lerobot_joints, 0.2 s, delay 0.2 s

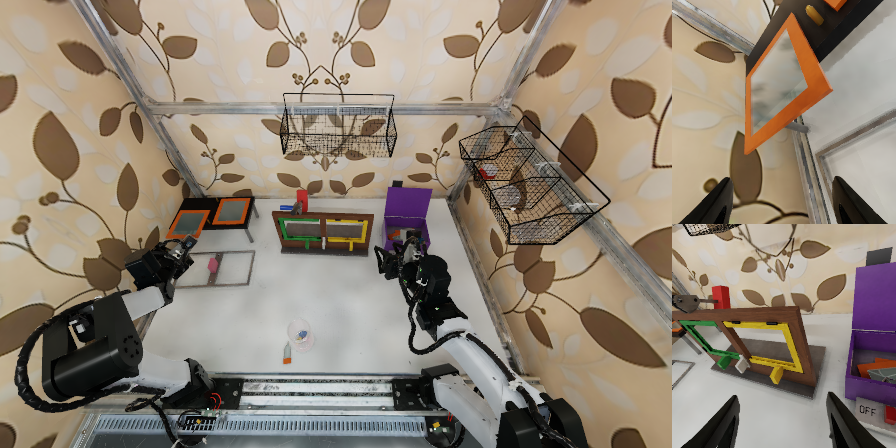R joints 11 59 25 21 -14 12, 340 -200 203, 88 42 -21, 36 -90 -26, 62. L joints 29 89 34 30 11 61, 386 485 121, 88 27 -40, -16 -63 -76, 68. Camera -55 -54 801, 63 0 -78, 0 -100 0
{"right_j1.pos": 10.7, "right_j2.pos": 58.9, "right_j3.pos": 25.4, "right_j4.pos": 21.3, "right_j5.pos": -13.9, "right_j6.pos": 12.2, "right_grip.pos": 63, "left_j1.pos": 29.3, "left_j2.pos": 89.0, "left_j3.pos": 34.4, "left_j4.pos": 30.2, "left_j5.pos": 11.0, "left_j6.pos": 60.9, "left_grip.pos": 70}

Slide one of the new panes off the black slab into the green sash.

{"right_j1.pos": 10.7, "right_j2.pos": 58.9, "right_j3.pos": 25.4, "right_j4.pos": 21.3, "right_j5.pos": -13.9, "right_j6.pos": 12.2, "right_grip.pos": 63, "left_j1.pos": 28.5, "left_j2.pos": 98.7, "left_j3.pos": 28.6, "left_j4.pos": 59.4, "left_j5.pos": 9.8, "left_j6.pos": 78.9, "left_grip.pos": 71}
